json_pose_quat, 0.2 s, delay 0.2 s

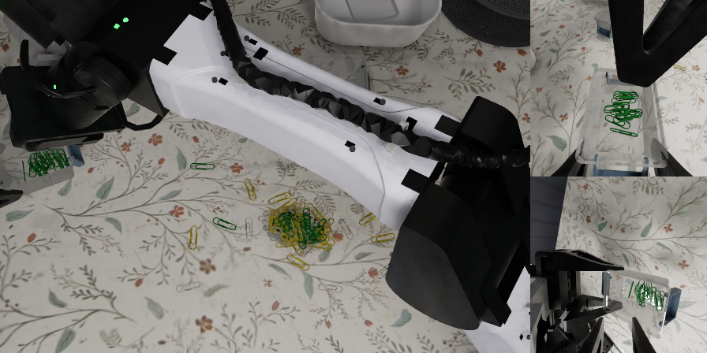R 260 200 138, -2 60 -80, 39 -73 -56, 25. L 244 247 76, 34 -74 -58, -90 -43 2, 56. Camera 3 3 704, 36 -5 -93, -1 -100 5
{"right": {"position": [0.260, 0.200, 0.138], "rotation": [0.315, -0.928, -0.191, -0.052], "gripper": 0.025}, "left": {"position": [0.244, 0.247, 0.076], "rotation": [0.249, 0.754, -0.472, 0.382], "gripper": 0.056}}

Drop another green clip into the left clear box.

{"right": {"position": [0.236, 0.109, 0.132], "rotation": [0.179, -0.909, -0.373, -0.049], "gripper": 0.026}, "left": {"position": [0.244, 0.251, 0.076], "rotation": [0.246, 0.758, -0.466, 0.384], "gripper": 0.014}}
